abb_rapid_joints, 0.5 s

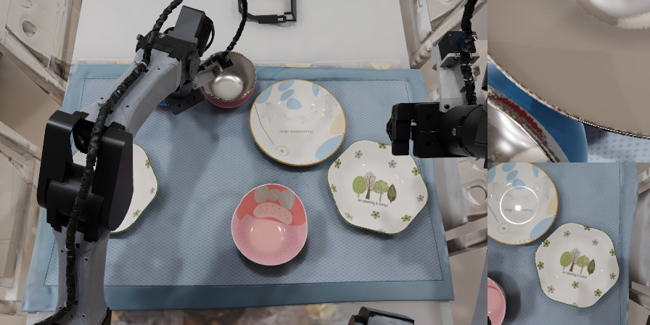R joints -12 76 98 -84 -7 -12, 274 -267 310, 48 2 -88, 3 -100 0, 93. L joints -19 127 103 -51 -14 43, 476 112 56, 31 15 -94, -80 -48 -35, 7. Camera -1 0 850, 38 -3 -92, -1 -100 3
T_ROB_R: MoveAbsJ [-11.7,76.1,97.6,-83.7,-6.7,-12.1], vmax, fine, tool0;
T_ROB_R: g_MoveTo 93.2;
T_ROB_L: MoveAbsJ [-18.5,127.3,102.8,-50.7,-13.9,42.6], vmax, fine, tool0;
T_ROB_L: g_MoveTo 7.4;

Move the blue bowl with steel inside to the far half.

T_ROB_R: MoveAbsJ [-8.5,72.3,91.1,-81.1,-5.0,-3.3], vmax, fine, tool0;
T_ROB_R: g_MoveTo 51.9;
T_ROB_L: MoveAbsJ [-18.6,127.7,103.8,-51.4,-14.0,42.4], vmax, fine, tool0;
T_ROB_L: g_MoveTo 46.4;
